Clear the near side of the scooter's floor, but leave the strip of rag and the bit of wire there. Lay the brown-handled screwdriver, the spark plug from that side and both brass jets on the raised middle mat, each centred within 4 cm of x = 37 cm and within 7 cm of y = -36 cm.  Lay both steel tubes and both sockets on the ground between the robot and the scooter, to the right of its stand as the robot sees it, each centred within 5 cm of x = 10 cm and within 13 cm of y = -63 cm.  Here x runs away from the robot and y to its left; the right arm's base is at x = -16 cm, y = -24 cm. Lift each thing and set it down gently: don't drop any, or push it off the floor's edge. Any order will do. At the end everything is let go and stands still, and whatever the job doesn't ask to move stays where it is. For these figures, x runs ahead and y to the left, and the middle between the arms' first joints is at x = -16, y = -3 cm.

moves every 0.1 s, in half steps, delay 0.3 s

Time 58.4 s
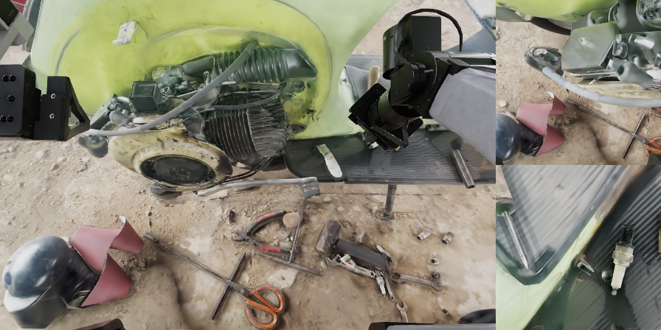C559 R561601336522587545566521428043 L434561306501589546600499501092

R546516484498528482500
R543510492499520484500
R541504496501516486500
R541504496501514488500
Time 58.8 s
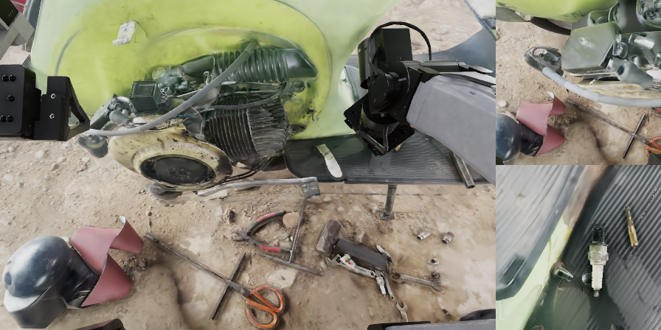C559 R563604335536584541554517417043 L434561306501589546600499501092

R543504496501514488500
R541508496499512488500
R535506493499510488500
R529502489497510488500
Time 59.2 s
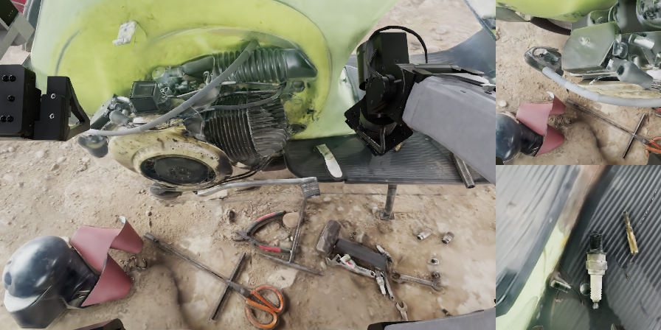C559 R565605336538583540552517416043 L434561306501589546600499501092

R527500486497508488500
R526498484497508488500
R526498484497508488500
R526498484497508488500
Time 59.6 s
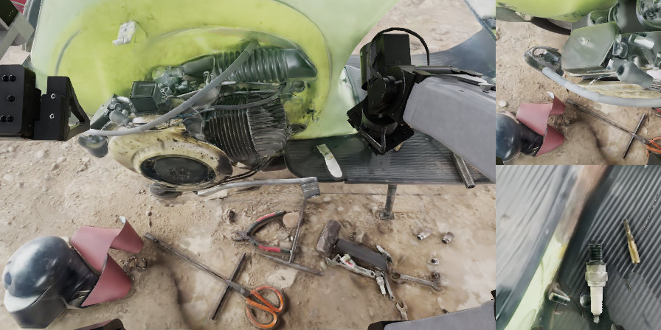C559 R566606338538583540550518415043 L434561306501589546600499501092

R524496484497508488500
R519494488499506490500
R513494491499504494500
R507494495
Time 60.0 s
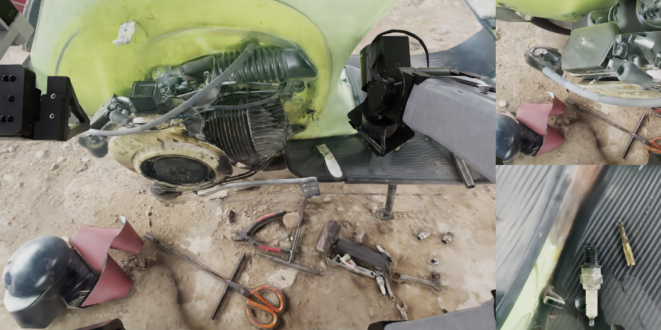C559 R568607337541583539550516415043 L434561306501589546600499501092

R502494496
R498494498
R498496498
R498496498
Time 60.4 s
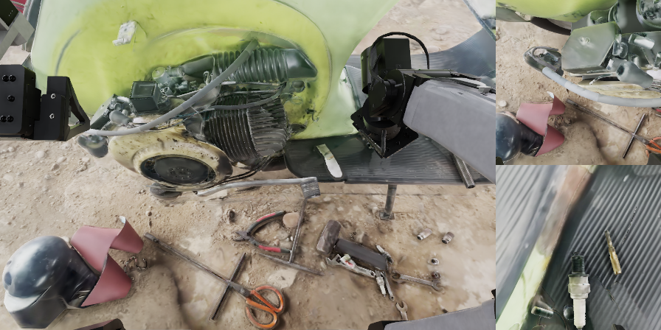C559 R570607336545581538548513414043 L434561306501589546600499501092

R498496498
R496496498
R496496500
R498494502
R498494502
R498494504
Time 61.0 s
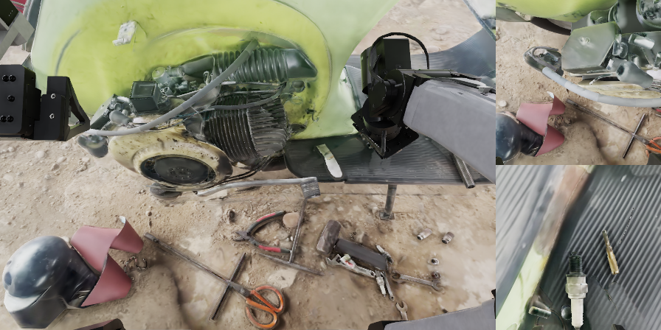C559 R570607335545581537548513413043 L434561306501589546600499501092

R498494504
R498494504
R498494504
R498494504
R498494504
R498496504
R498496504
R498498504
